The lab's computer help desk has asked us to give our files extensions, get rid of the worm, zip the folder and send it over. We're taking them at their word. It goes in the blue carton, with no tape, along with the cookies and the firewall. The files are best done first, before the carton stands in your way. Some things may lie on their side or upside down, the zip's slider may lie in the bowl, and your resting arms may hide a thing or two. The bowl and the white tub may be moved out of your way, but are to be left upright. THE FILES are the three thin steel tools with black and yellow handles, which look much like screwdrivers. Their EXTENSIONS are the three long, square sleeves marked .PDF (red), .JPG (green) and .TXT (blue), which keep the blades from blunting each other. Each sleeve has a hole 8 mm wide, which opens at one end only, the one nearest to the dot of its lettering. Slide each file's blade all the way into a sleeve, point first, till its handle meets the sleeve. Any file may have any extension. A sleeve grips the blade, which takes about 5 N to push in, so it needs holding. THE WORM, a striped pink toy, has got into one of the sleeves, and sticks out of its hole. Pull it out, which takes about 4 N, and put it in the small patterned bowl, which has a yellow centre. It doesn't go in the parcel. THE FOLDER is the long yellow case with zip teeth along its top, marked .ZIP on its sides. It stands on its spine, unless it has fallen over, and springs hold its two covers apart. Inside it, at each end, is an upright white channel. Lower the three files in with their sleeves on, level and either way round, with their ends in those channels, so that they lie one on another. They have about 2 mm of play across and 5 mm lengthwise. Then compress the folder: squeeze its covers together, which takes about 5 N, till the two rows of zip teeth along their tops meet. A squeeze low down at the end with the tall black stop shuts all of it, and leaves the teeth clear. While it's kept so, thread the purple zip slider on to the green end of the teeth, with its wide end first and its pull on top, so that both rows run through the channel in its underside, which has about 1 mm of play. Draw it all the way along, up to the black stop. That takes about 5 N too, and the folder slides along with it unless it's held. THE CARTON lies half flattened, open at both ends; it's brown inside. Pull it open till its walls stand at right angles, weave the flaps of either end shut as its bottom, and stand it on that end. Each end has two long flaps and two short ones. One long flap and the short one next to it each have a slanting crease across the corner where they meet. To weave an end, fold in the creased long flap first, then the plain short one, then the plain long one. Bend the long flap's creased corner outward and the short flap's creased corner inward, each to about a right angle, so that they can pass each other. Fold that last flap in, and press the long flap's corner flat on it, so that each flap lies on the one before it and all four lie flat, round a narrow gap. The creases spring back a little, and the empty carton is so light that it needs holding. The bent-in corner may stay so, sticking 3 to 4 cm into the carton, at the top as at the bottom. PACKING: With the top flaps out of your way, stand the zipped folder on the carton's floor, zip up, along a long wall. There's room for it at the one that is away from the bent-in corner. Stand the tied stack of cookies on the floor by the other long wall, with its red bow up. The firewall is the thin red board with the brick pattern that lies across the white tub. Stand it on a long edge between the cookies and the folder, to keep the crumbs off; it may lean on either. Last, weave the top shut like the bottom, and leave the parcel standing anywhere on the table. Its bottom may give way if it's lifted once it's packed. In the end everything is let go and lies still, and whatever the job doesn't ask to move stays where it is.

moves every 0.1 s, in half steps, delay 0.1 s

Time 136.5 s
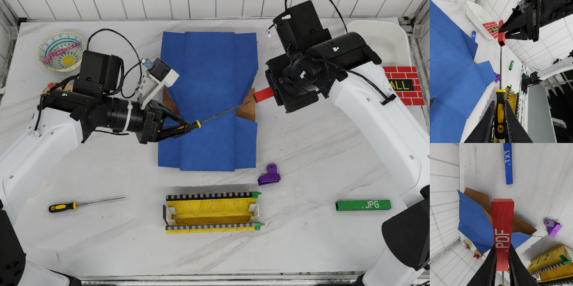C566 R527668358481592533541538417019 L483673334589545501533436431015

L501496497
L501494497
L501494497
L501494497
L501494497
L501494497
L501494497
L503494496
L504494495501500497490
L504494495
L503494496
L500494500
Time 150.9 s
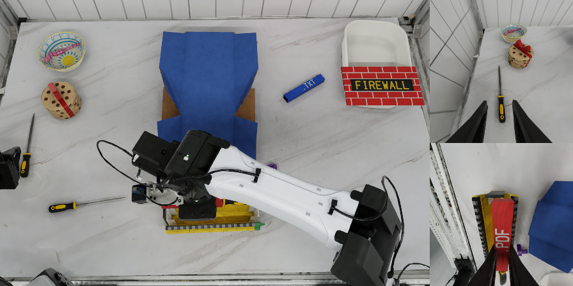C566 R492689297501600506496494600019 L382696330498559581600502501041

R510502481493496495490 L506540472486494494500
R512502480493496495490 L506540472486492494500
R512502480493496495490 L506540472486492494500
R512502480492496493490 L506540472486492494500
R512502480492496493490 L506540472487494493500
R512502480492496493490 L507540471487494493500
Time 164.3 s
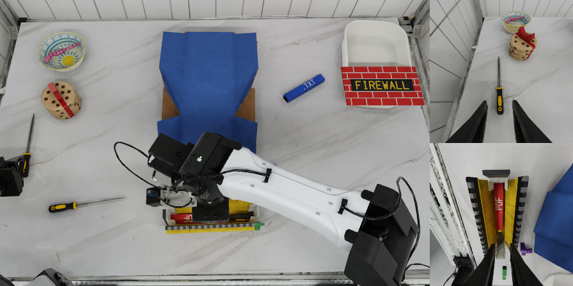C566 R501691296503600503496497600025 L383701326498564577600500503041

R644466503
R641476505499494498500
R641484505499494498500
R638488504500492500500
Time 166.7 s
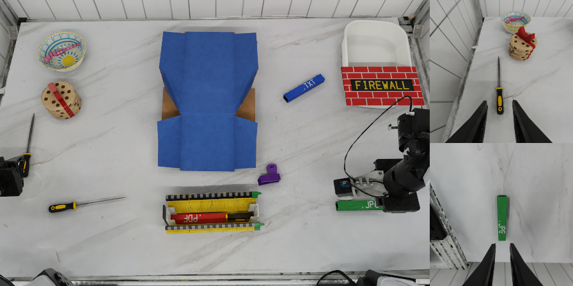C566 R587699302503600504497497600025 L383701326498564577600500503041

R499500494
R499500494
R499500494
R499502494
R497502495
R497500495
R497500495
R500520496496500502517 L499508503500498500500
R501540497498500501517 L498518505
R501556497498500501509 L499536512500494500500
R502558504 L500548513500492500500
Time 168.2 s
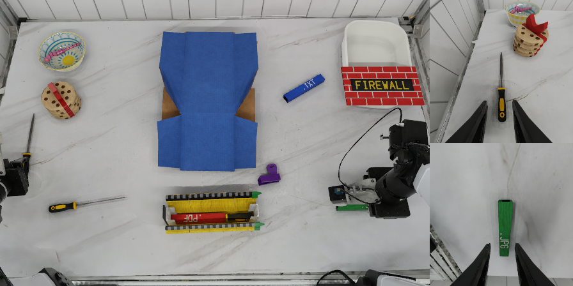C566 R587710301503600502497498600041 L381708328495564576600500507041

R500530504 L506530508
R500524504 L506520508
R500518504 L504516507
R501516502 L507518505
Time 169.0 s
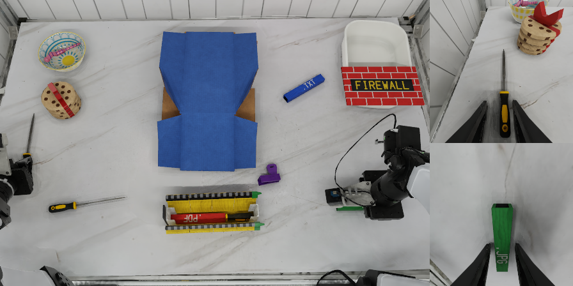C566 R587716302503600503497497600041 L380714330493563577600501509041

R500502496 L512514498
R499502494 L512510498
R499502494 L513510495
R499502494 L513512495
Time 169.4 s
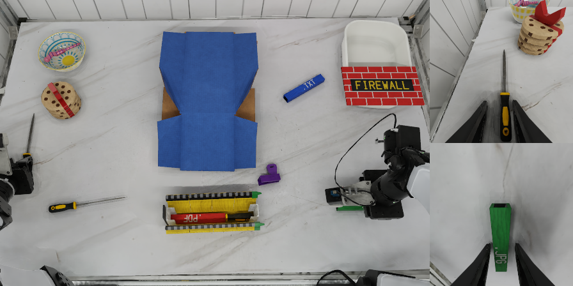C566 R587716302503600504497496600041 L380715331492562578600501509041

R499502494 L513512495
R499502494 L513512495
R499502494 L515512494
R500502496 L515512494
L515512494
L515512494
L515512494
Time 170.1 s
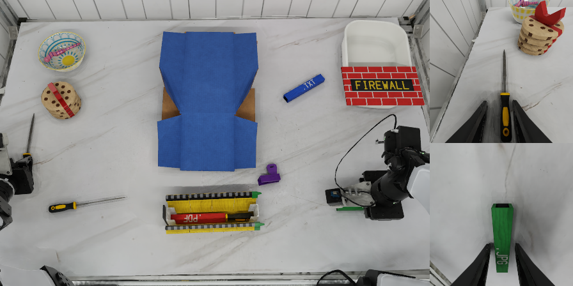C566 R587716302503600503497497600041 L380715331492562578600501509041

L512510496
L504504498
hold
hold
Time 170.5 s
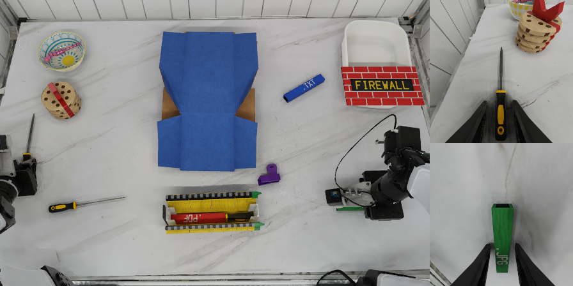C566 R587716302503600503497497600041 L382716330493563577600500509041

hold
R499500498498500501460 L500500500500500500460
R499500498498500501460 L500500500500500500460
R500498500500500500481 L500500500500500500481
R500498500500500500481 L500500500500500500485
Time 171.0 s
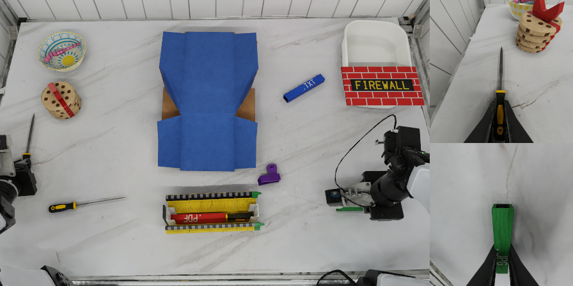C566 R587716302503600503497497600019 L382716330493563577600500509015

R500498500499500498481 L500500500500500500485
L500500500500500500485
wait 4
R502480499 L500490500
R503462501 L500480500
R480434513505494502490 L504448498
R456410528514488501490 L504416498499502498490
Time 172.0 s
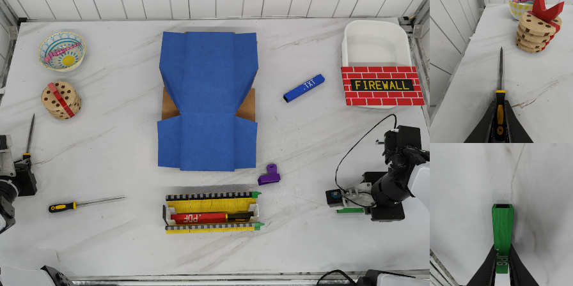C566 R587714301502600500496500600019 L382715330493564577600500509015

R419414539521478505490 L516380496500508496490
R393430541523476508490 L531366490499512489490
R380446543523474513490 L553372476495518482490
R379450548524476515490 L568384466490522476490
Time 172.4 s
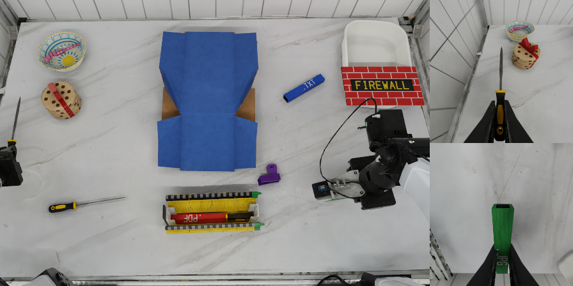C566 R575703307501600509481491598019 L382695331493560580600502507015

R377444558528478515490 L575390463487524475490
R374444566529478516490 L581388460489526474490
R373446567530476518490 L589386455490528472490
R370446571530476518490 L596386451489532470490
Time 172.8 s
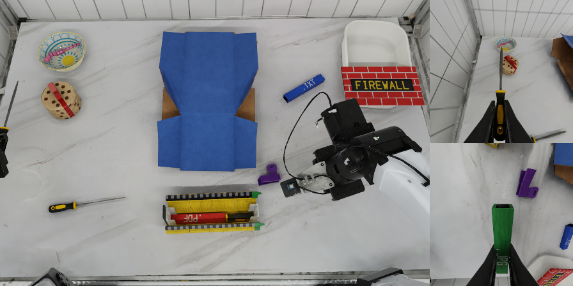C566 R559698312495598517467482593019 L388677329502561579600496500015

R368444572533474519490 L608394447489536467490
R365440574534472521490 L615402444489538467490
R372442570534474521490 L632436437488542464490
R377442567533476519490 L642460434487546459490
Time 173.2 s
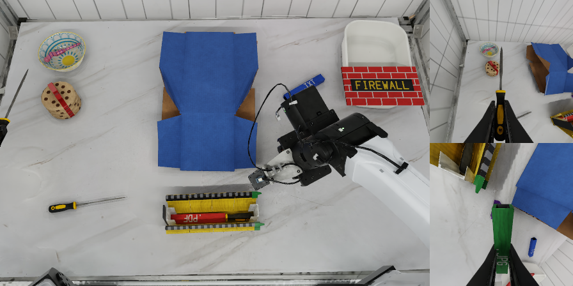C566 R538692322485595527453469583019 L400658324521562575598483486015

R403450556529480516490 L647482436487548457490
R428458547524486515490 L644484439487548457490
R455468535519492510490 L645480446488546461490
R468472528516494509490 L642476448488544461490
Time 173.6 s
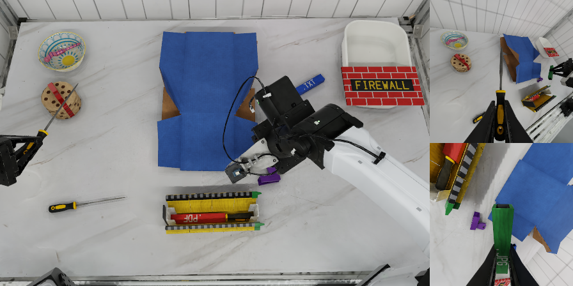C566 R526688328478592532447461575019 L420657318548562562588464468015

R474474523514496509490 L639484447488542461490
R476476524514496509490 L632498446483538459490
R476476524514498509490 L623528442478534462490
R478476523514498509490 L613546445479530464490
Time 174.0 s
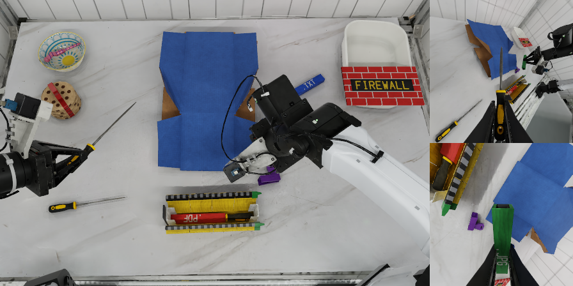C566 R526688328477592532446460574019 L441659311570557543572449452015

R478476523514498509490 L601564442480528467490
R478476523514498509490 L591570445483526468490
R478476523514498509490 L580572451487524471490
R478476523514498509490 L576574455489524470490
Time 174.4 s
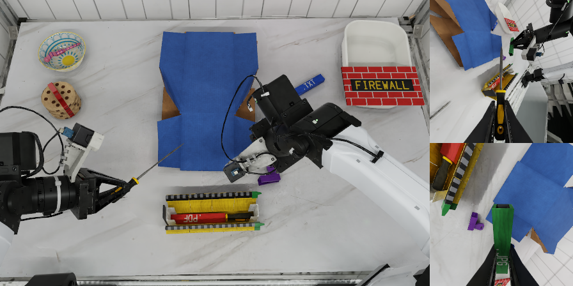C566 R525688328477592533446460574019 L457674301582553522556433451015

R479478520511498508490 L567542481496518475490
R485482515510498506490 L560510507501510481490
R491490509506498503490 L545480526508504485490
R497496504 L533476528507500487490
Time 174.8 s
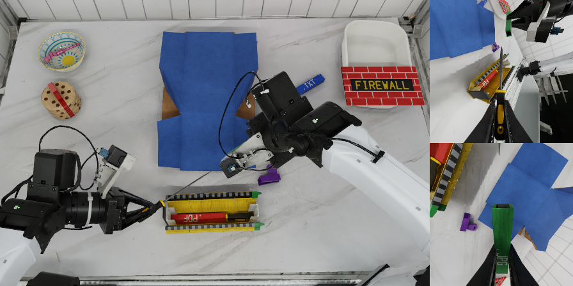C566 R523685331474589537447455572019 L467685296588547510545426451015

L517484518505498493490
L509490509
L504494503
L502496499
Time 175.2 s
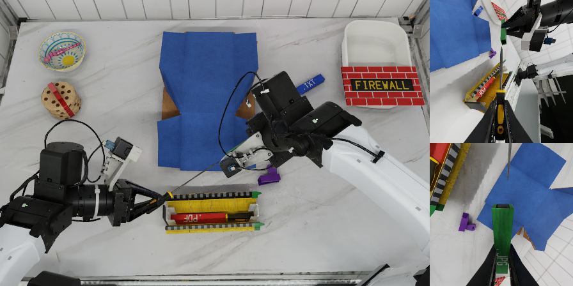C566 R523685331473589537447454571019 L470684299589544512543426449015

L503498496
L502498495
L502498495
L500498496
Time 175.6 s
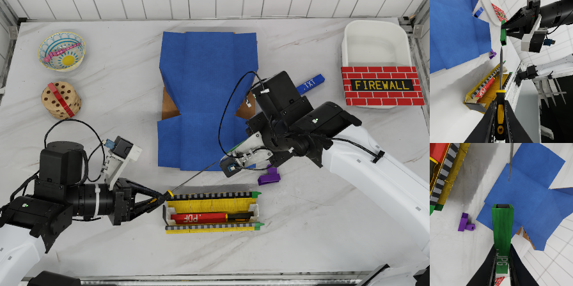C566 R523685331473589538447454571019 L471683300589543512543426449015

L500498496
L500498496
L500498496
L500498496
L500498496
L500498496
L500498496
L500498496
L500498496
L501498497
hold
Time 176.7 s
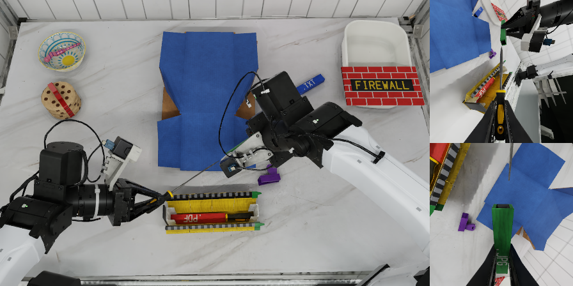C566 R523685331473589538447454571019 L471683299589544512543426449015

hold
L508500498
L512500498
L518500500
L518498504500496500490
L518498509500492500490
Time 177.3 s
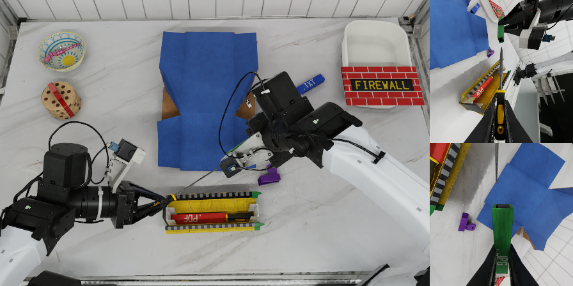C566 R523685331473589538447454571019 L472683298590543510542425448015

L513498511500492500490
L507498514502492499490
L502496517502492499490
L502498512502494499490
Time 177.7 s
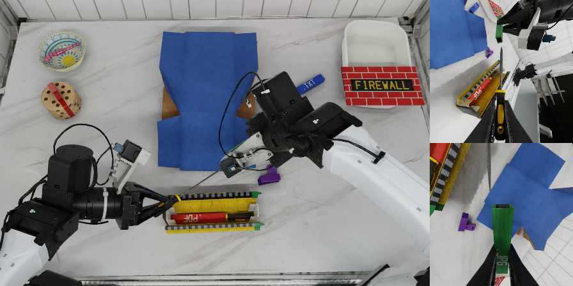C566 R523685331473589538447454571019 L474683298590543510542425449015

L501498511
L500500509
L500500509
L500498509
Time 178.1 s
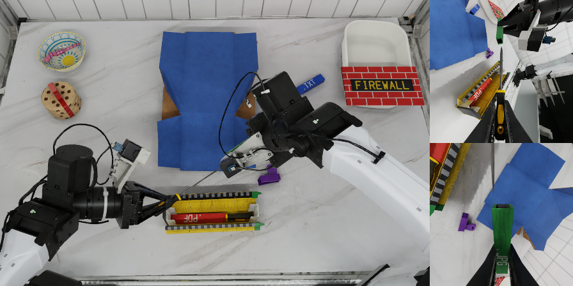C566 R523685331473589538447454571019 L474683298590543511542425449015

L500498509
L500498509
L500498509
L500498509
L500498509
L502498508
L501500506
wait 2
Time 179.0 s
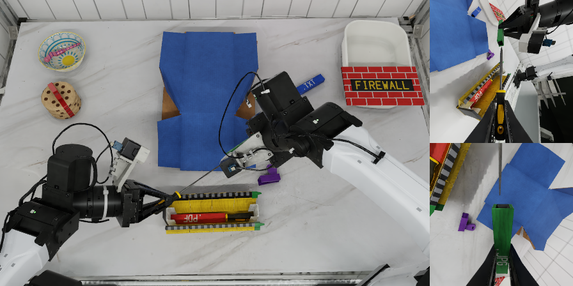C566 R523685331473589538447454571019 L474683299590542513543425449015

hold
hold
L500502500499498503490
L499502498
hold
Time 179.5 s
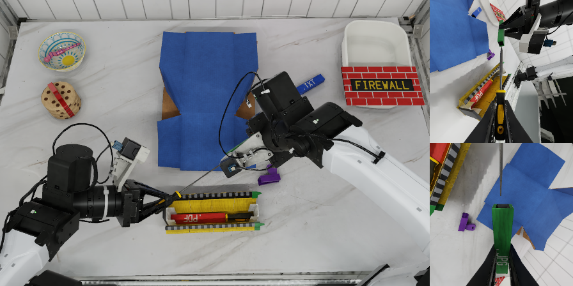C566 R523685331473589538447454571019 L475683299589543513543425449015

hold
hold
hold
hold
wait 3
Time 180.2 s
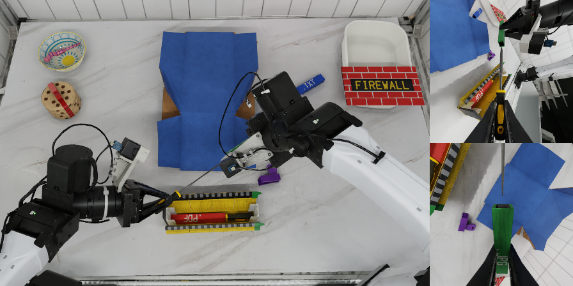C566 R523685331473589538447454571019 L474683299589543514544426449015

hold
hold
hold
R496500497
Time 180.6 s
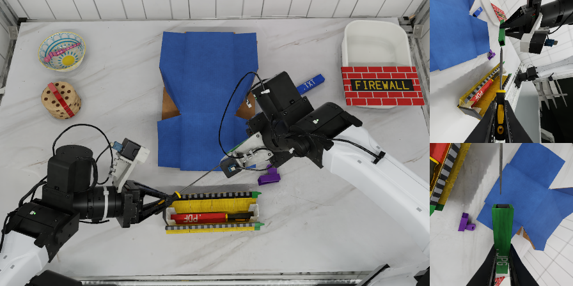C566 R523685331473589538447454571019 L474683299589543514544426450015

R493500495
R490500494
R490500494
R495500496
hold
